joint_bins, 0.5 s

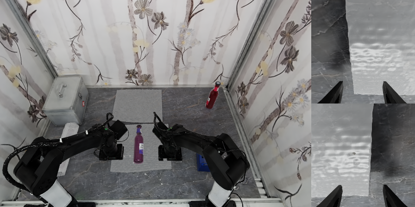R joints 38 98 59 -51 0 38, 221 -127 29, -2 0 -100, 0 -100 0, 63. L joints -34 96 57 -51 2 -38, 226 147 34, -1 -1 -100, 3 -100 1, 62. Camera -120 -48 891, 63 -1 -78, -1 -100 1

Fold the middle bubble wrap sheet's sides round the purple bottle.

128 135 122 140 129 129 167 128 134 119 143 127 127 166
